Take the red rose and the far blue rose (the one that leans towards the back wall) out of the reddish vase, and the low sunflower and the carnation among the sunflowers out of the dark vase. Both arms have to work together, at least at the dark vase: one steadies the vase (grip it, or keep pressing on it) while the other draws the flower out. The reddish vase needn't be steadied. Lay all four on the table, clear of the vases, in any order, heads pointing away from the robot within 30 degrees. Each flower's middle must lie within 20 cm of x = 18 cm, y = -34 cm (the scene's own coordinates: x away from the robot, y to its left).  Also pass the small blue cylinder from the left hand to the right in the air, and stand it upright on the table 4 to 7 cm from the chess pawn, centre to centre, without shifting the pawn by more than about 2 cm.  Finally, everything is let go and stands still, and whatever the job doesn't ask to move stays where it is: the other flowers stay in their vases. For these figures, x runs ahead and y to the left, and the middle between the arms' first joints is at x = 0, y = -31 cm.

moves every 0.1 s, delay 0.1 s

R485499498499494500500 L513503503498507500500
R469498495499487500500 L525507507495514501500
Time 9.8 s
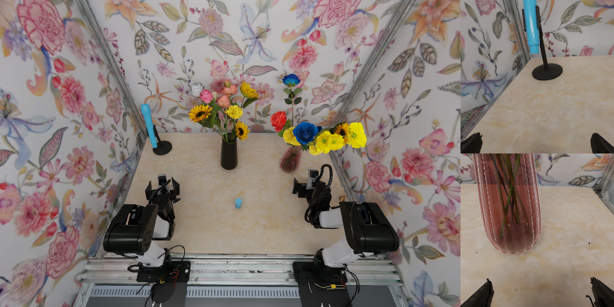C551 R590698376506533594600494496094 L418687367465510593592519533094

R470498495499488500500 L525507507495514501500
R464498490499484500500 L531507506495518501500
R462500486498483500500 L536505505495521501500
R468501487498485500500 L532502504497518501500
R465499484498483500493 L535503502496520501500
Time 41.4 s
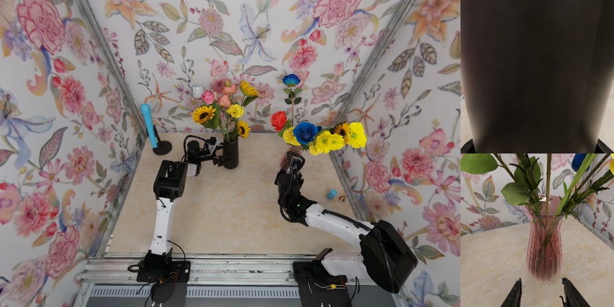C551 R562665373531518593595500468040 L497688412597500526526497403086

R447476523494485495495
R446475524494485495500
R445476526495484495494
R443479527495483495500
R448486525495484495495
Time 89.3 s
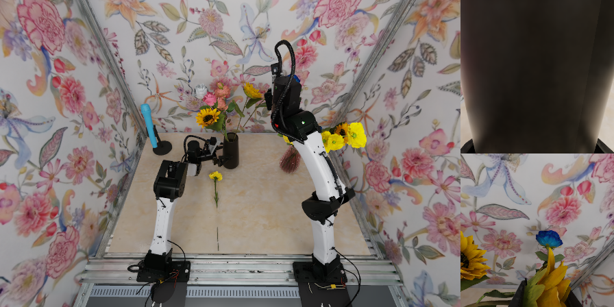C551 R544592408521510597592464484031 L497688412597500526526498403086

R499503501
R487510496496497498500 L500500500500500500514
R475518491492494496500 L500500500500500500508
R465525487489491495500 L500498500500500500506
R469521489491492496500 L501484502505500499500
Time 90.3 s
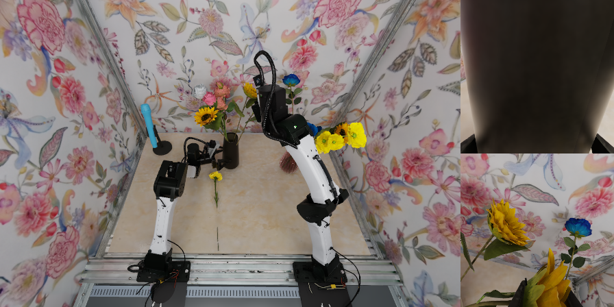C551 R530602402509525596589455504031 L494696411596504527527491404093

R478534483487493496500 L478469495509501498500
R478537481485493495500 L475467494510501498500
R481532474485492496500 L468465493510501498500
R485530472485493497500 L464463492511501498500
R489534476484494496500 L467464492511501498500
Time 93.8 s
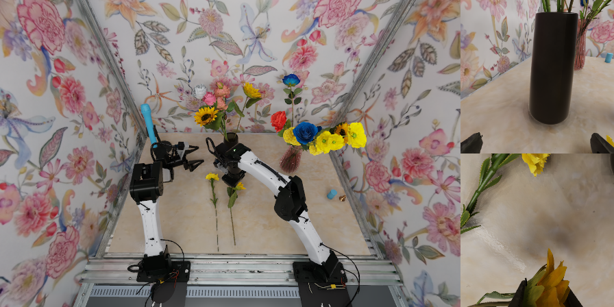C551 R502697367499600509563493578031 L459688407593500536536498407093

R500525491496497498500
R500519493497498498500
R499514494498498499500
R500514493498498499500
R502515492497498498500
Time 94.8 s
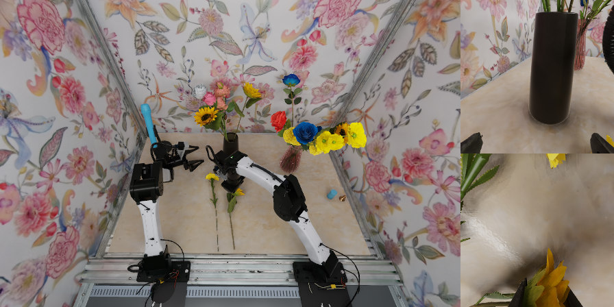C551 R501708366500600506562495578031 L459688407593500536536498407093

R502503494499498498528
R502503494499498498518
R503503493498498498500
R503501494
R503500496
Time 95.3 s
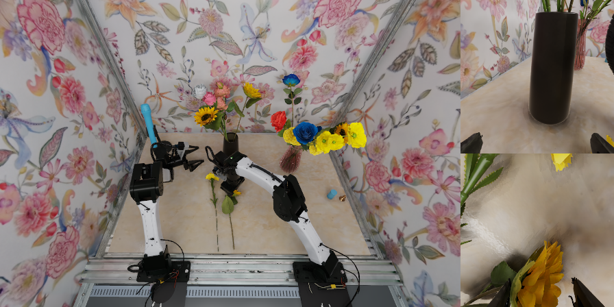C551 R501709365499600506561495579058 L459688407593500536536498407093

R503500497
R503499497
R502499498
R501499499
R500499499
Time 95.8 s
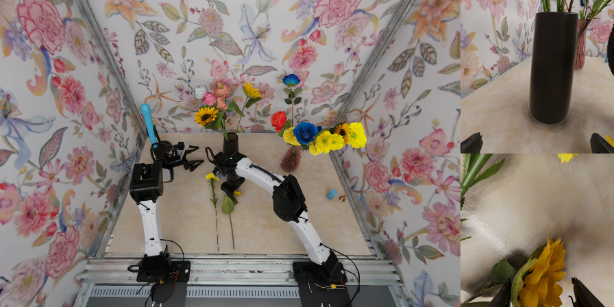C551 R501709365501600505560496580058 L459688407593500536536498407093

hold
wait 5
R500481500502501501500
R500463500503501503500
R499446500504500505500
R497431502506500507500
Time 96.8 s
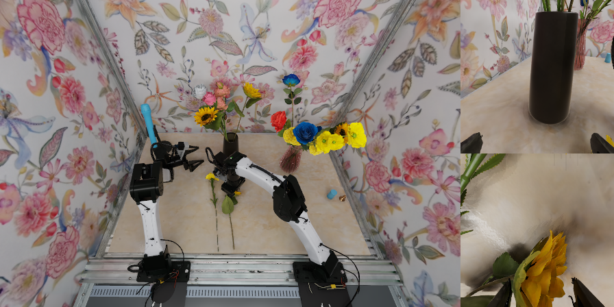C551 R502707364501600504560496580058 L459688406593500536536498407093

R499433510512498506500
R504443516516497503500
R510459521520496498500
R512466527524496496500
R514470530527497495505
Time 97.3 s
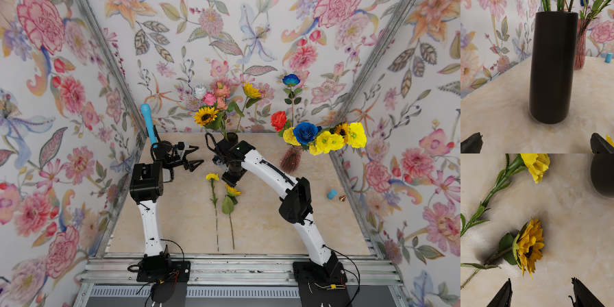C551 R502686367497598519558486580058 L459688406593500536536498407093

R514469533530498495500
R514467536532499496506
R514465537533500496500
R515465536533501496505
R516464536534502495500
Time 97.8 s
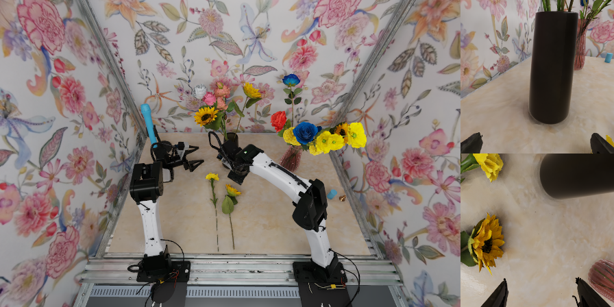C551 R511679374505589546553459574067 L459688406593500536536498407093

R516464534534504495506
R516462533534504495500
R516461532534505495506
R516459530534505495500
R514457530534506495507
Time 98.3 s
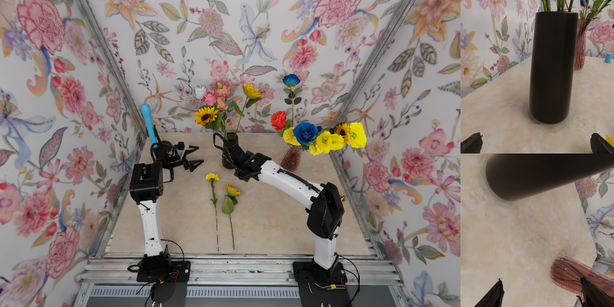C551 R519673381515569571546432557075 L459688406593500536536498407093

R512455530535506495505
R510452529535506495507
R509450528535506495505
R508444526535507496508
R509440524535508497505
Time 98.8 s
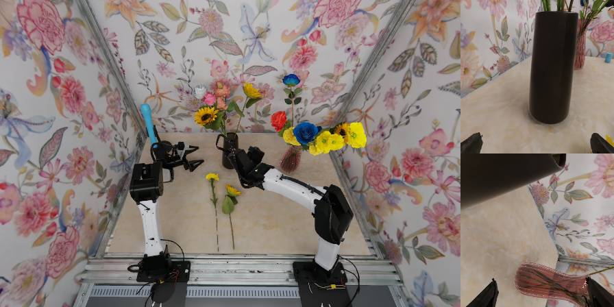C551 R523666389523542588536412532086 L459688406593500536536498407093

R513435519535509498506
R517431514535510498500
R525428505535512499500
R534425498535514501500
R547426491533517503500
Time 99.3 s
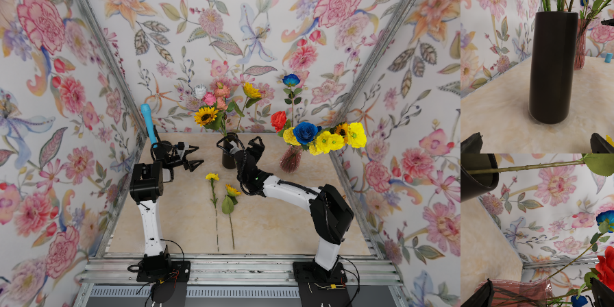C551 R526653394530508595525403501093 L459688406593500536536498407093

R540439491526514506500
R546440486525514507500
R535454488519510507500
R527466490515507507500
R517475493510505506500
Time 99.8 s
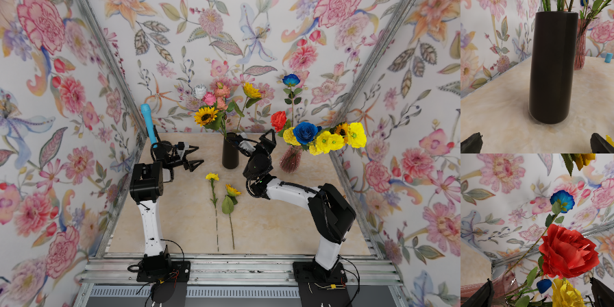C551 R537638392542486590521406475093 L459688406593500536536498407093

R512482494508503506500
R510486495506502505500
R509487496506502505500
R508490497505502505500
R506492498504501504500
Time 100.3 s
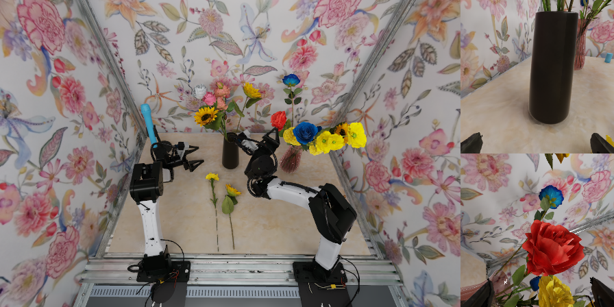C551 R539634390545482588523408469093 L459688406593500536536498407093

R503496499502500502500
R501497500
hold
hold
R498502501
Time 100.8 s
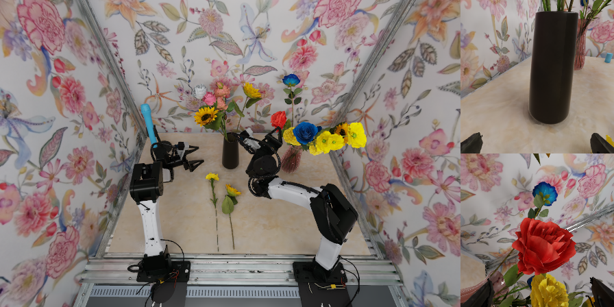C551 R541632390546481587525409466093 L459688406593500536536498407093

R498502501
R498502501
R498502501
R498502501
R498502501
R498502501
R503500511
R509497521499501500500
R513494529
R513491533499501500500
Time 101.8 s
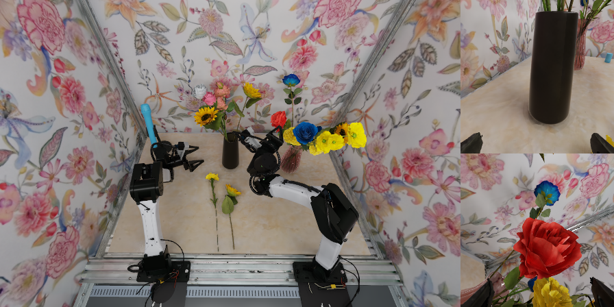C551 R544632393547481586524409467093 L459688406593500536536498407093

R509495535
R506501537497498498500
R505505536497498498500
R504505533497498498500
R502505528498498499500
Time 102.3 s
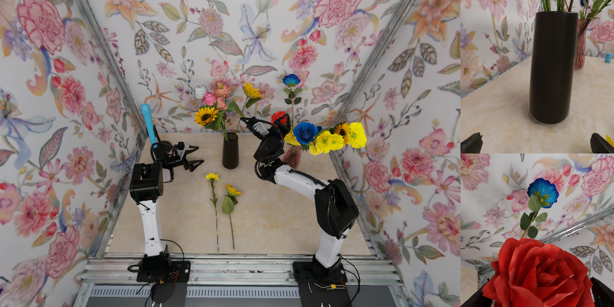C551 R551627404549481585525409466093 L459688406593500536536498407093

R501503523
R498504516
R497505511
R495505508499499499494
R496504507499499500494
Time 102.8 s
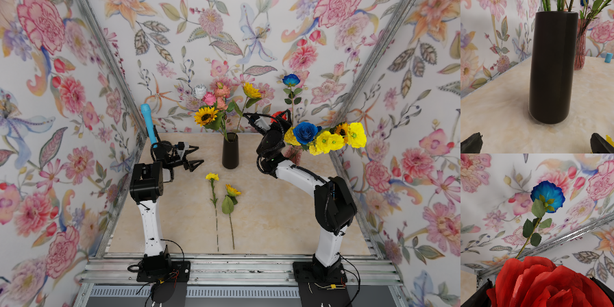C551 R553627409547482586524409468092 L459688406593500536536498407093

R497504507500500500489
R497503506500500500489
R498503505500500500489
R499502503500500500489
R500500501501501500489
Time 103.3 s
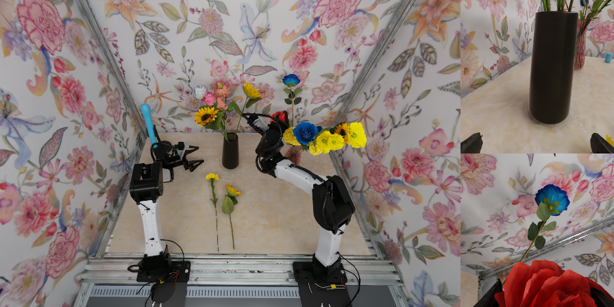C551 R551628411547483587524408469071 L459688406593500536536498407093

R501500501501501500489
R501501500500501500489
R501501500500501500489
R501501500499501500489
R501502500499501500489
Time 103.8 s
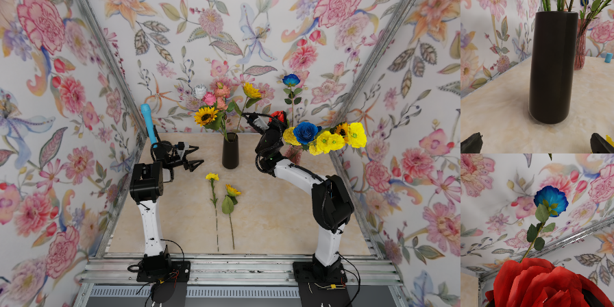C551 R551628411546482587525409468057 L459688406593500536536498407093

R501502499499501500489
R502501499499501500489
R501501499499501499494
R501501500499500499494
R498493499500500499494
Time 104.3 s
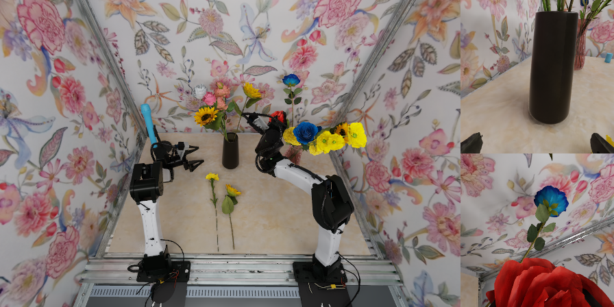C551 R551628411547482587525409468055 L459688406593500536536498407093

R496485499500500499504
R492471498501500500500
R488460496
R486450493502498500500
R483446491502497500500
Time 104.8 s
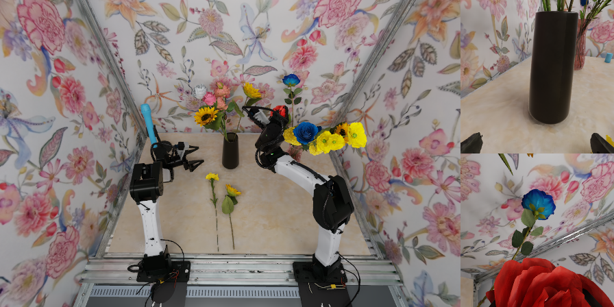C551 R551619412549481585526410465055 L459688406593500536536498407093

R483442488502496500500
R485439485502495501500
R489440482502495502500
R492441480502495502500
R495441476503495504500
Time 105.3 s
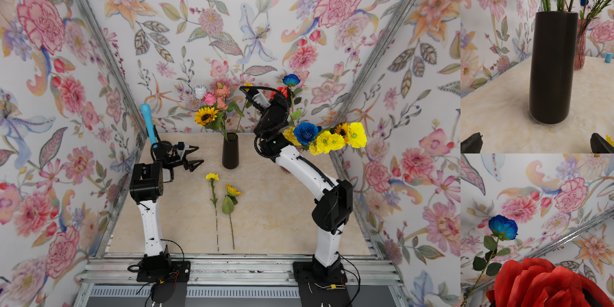C551 R547596408547478586530413461055 L459688406593500536536498407093

R498441474504494505500
R502444472504494505500
R505447472503494505500
R507454473503494505500
R507459474503494505500
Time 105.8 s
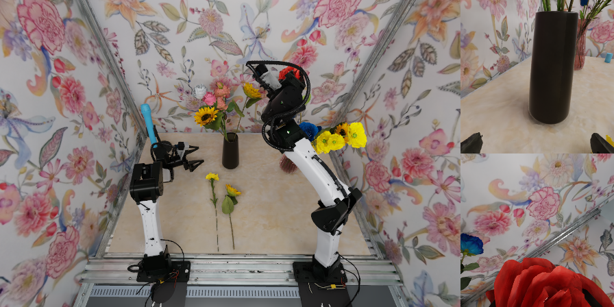C551 R550569396546474585539420455055 L459688406593500536536498407093

R506469479501493504500
R505473481501493503500
R499486489499494501500
R492498498498494499500
R487506506497495497500
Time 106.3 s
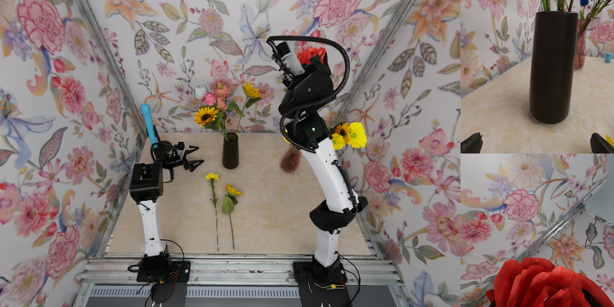C551 R556556387546473585546426452055 L459688406593500536536498407093

R486508508497495497500
R488504505499495498500
R491499501501495499500
R494496498502496500500
R496497498501497500500
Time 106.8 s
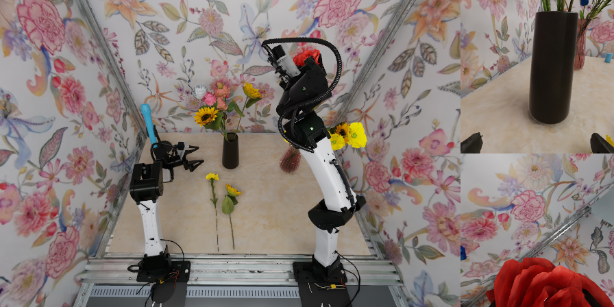C551 R553559390542475587545422456055 L459688406593500536536498407093

R499496497
R501496496
R502497496
R503496496
R503497497
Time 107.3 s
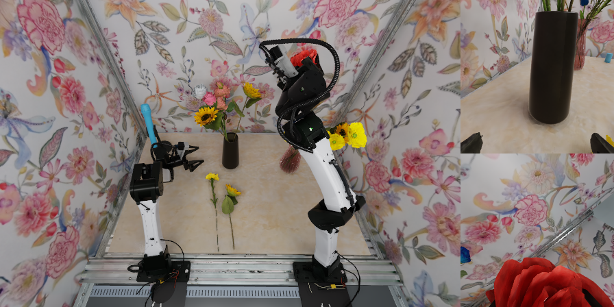C551 R552559390541475588546422457055 L459688406593500536536498407093

R504496496
R503496497
R503497497
R503498498
hold
R500502501
R500502501
R500502501
hold
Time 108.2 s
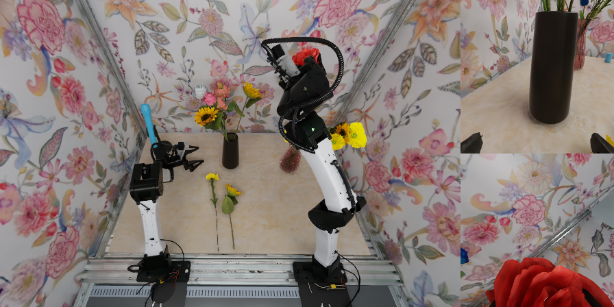C551 R553558389541475588546423456055 L459688406593500536536498407093

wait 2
R502498499
R501499499
hold
R495507511499497500500
R488515522497493500500
R481523532495490499500
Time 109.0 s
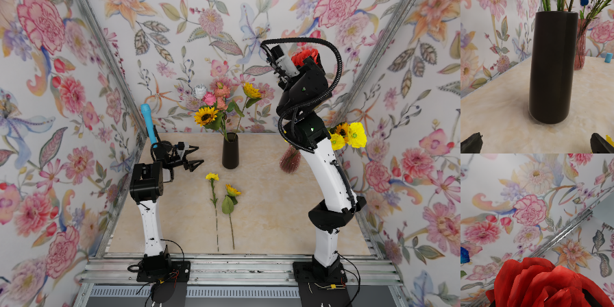C551 R552558390540475588548423457055 L459688406593500536536498407093

R479524532495491498500
R473538537491489497500
R468545538488487498500
R467548538487485500500
R475537530490488500500
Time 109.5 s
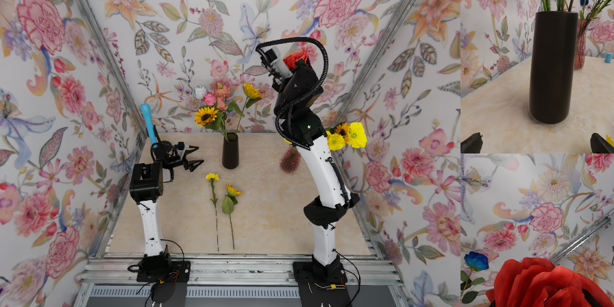C551 R546565398529480594554423467055 L459688406593500536536498407093

R473543526488487502500
R470547523487486504500
R471546521487486505500
R470547512486485507500
R470541501486484510500
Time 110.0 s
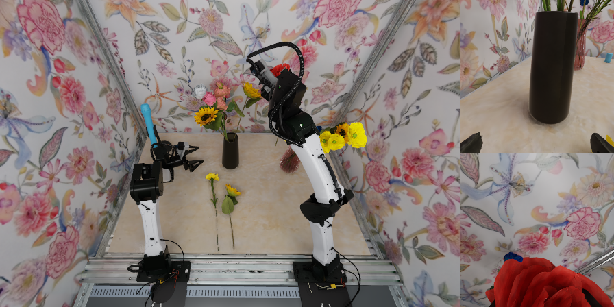C551 R538578405517493598560421484055 L459688406593500536536498407093

R476532497488487509500
R477527489488488511500
R474529483487487513500
R477527484488489510500
R478527479487489511500
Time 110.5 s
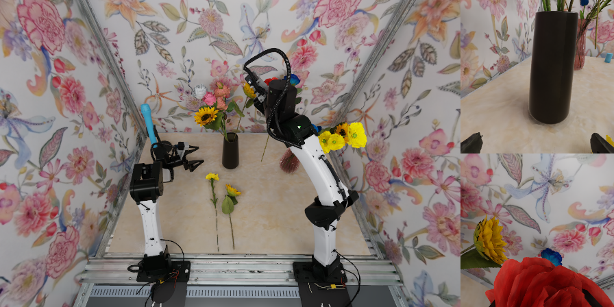C551 R529592403500511599570429508055 L459688406593500536536498407093

R478528476487489511500
R480529476487490510500
R480528472486490510500
R480527470486491511500
R481529469485491510500
